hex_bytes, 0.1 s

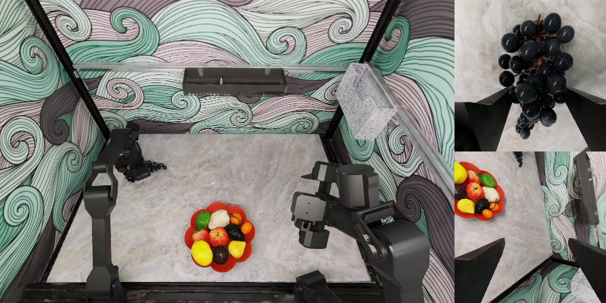R 184 513 293, -30 65 70, 19 -68 71, 86. L -383 861 631, 0 99 12, -47 -10 88, 60. Camera 894, 0 76 65, 100 0 0

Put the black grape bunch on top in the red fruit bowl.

8008008008008008000187FC8067B27E17EF7FEC68
